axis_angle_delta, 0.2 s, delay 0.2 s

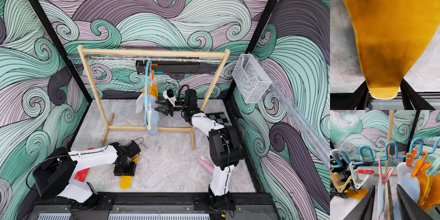R 403 -15 302, 6 100 -1, 100 -6 6, 42. L 134 154 20, -10 0 -100, -2 -100 0, 60. Camera -126 -64 877, 65 1 -76, 1 -100 -1

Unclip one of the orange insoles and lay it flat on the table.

right position: 0.0 0.0 0.1; rotation: 0.35 -0.92 -0.17 0.5; gripper: 4.2
left position: -0.2 0.2 0.0; rotation: 0.65 0.65 -0.39 0.9; gripper: 5.5
